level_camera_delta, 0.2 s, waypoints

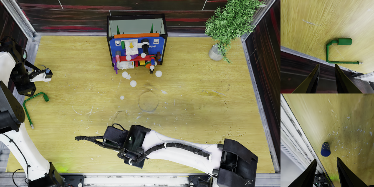R -2 771 104, 0 100 0, 26 0 97, 51. L -485 800 373, -17 98 -13, 53 -2 -85, 35. Camera 857, 1 91 42, 100 -1 0

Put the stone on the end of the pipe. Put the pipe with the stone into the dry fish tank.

R500501500500500500501 L499501500501500500499
